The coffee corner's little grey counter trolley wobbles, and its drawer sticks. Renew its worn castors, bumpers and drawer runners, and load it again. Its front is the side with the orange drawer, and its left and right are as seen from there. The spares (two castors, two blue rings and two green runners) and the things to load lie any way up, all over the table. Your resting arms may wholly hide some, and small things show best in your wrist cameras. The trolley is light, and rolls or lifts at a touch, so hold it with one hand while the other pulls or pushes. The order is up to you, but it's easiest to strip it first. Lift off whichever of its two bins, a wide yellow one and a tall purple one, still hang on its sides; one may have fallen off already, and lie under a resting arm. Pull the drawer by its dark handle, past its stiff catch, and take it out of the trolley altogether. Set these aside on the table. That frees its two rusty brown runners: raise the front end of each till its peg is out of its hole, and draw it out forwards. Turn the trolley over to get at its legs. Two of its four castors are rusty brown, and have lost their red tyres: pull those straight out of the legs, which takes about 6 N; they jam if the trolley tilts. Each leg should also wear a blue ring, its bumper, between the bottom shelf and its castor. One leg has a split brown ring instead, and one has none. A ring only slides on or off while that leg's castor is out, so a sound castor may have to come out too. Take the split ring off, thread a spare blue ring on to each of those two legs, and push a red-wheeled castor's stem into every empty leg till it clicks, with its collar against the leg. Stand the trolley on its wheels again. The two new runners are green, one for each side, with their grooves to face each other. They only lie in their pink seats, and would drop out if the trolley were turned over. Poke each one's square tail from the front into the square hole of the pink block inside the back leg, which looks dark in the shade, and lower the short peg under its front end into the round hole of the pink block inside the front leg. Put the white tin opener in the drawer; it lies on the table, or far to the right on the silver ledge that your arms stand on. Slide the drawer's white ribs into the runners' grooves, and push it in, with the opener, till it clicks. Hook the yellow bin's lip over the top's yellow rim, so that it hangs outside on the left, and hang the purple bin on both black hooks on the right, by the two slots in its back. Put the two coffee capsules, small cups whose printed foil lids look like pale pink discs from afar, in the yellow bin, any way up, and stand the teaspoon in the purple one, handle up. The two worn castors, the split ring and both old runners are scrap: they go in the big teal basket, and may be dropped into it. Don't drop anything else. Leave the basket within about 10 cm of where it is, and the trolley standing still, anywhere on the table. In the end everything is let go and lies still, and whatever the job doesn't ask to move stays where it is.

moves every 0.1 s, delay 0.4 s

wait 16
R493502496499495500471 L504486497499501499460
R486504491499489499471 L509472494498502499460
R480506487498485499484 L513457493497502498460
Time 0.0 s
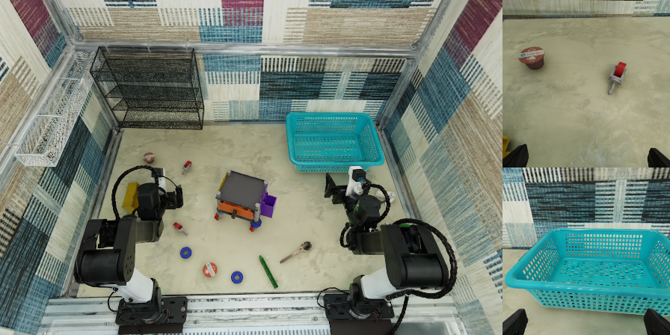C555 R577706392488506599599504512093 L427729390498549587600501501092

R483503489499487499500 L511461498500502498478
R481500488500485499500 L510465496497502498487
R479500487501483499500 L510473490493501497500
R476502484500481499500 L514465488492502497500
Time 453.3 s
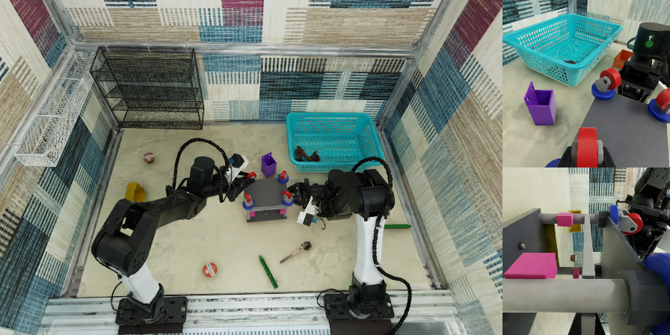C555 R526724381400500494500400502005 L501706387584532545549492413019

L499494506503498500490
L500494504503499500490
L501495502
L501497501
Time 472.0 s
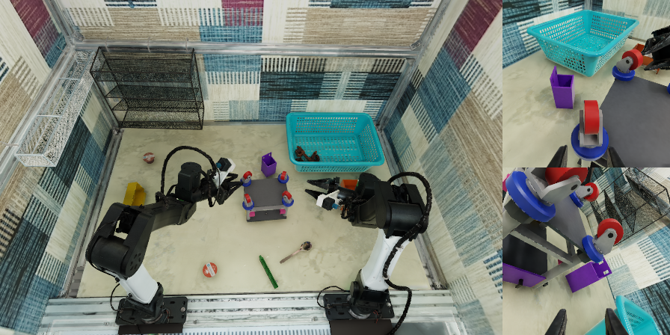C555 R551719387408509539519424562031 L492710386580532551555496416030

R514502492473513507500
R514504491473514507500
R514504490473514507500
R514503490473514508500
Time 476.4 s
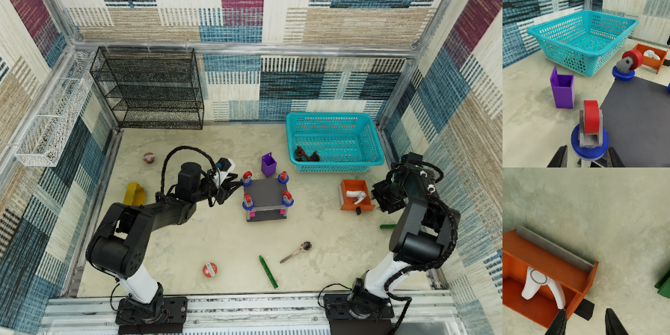C555 R611730376493598518534519408031 L492710386580532551555496416030

R506502491492510499500
R505501492493508499500
R505501492493508499500
R506502493493508499500
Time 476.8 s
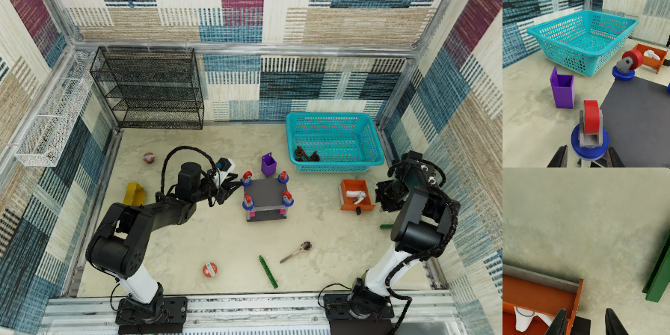C555 R615733375497600508517509402031 L492710386580532551555496416030

R506503492492508499500
R504501492494505499500
R502499492495503500500
R500497492497501500500
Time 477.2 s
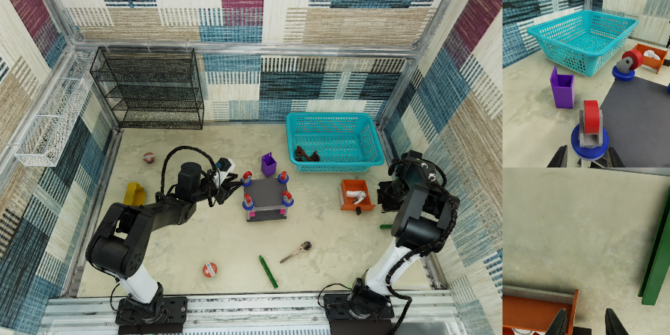C555 R617734375499600504509504400031 L492710386580532551555496416030

R499496493
R499497493
R498497494
R499497494
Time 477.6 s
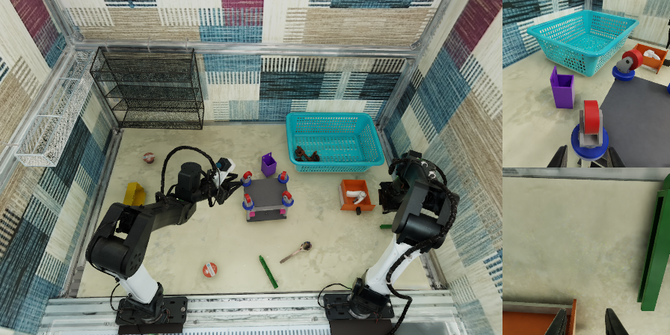C555 R618736374499600501504501400031 L492710386580532551555496416030

R499497496
R500497498
R500497500
R500497501
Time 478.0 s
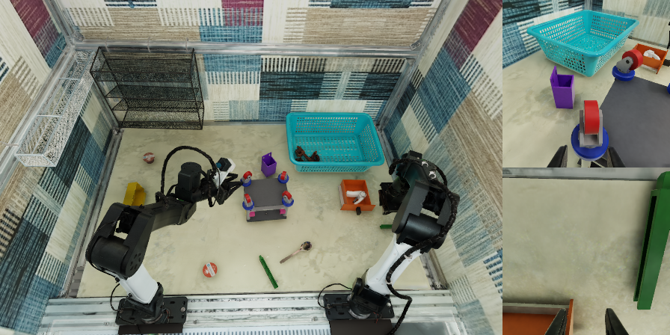C555 R618736373499600499503499400031 L492710386580532551555496416030

R500497501
R500497502
R501497502
R501497501
